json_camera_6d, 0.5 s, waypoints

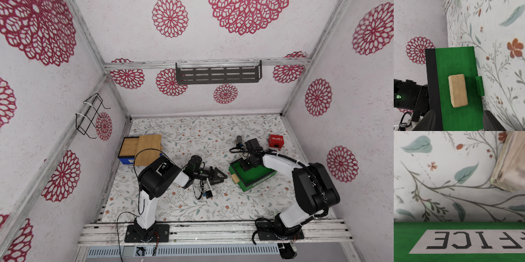R 268 194 939, -13 34 93, 89 -37 26, 24. L 140 252 864, 97 21 11, -22 60 77, 52. Camera 888, -3 -63 -77
{"right": {"position": [0.268, 0.194, 0.939], "rotation": [-0.430, -0.865, 0.258, 0.893, -0.365, 0.264], "gripper": 0.024}, "left": {"position": [0.140, 0.252, 0.864], "rotation": [-0.098, 0.770, -0.630, -0.217, 0.602, 0.769], "gripper": 0.052}}

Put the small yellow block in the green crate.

{"right": {"position": [0.271, 0.203, 0.940], "rotation": [-0.425, -0.859, 0.286, 0.897, -0.357, 0.261], "gripper": 0.021}, "left": {"position": [0.140, 0.253, 0.864], "rotation": [-0.098, 0.770, -0.631, -0.218, 0.602, 0.768], "gripper": 0.052}}
